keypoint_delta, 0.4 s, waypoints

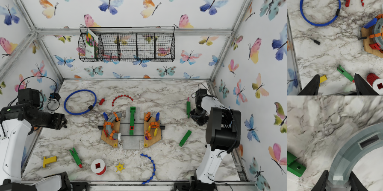R 329 843 476, 17 98 6, 53 -4 -85, 36. L -394 649 372, 7 91 42, 98 0 -18, 60. Camera 883, 0 78 63, 100 0 0

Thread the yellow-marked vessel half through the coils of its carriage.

R476490479503495495476500565 L500500500505500499496500500
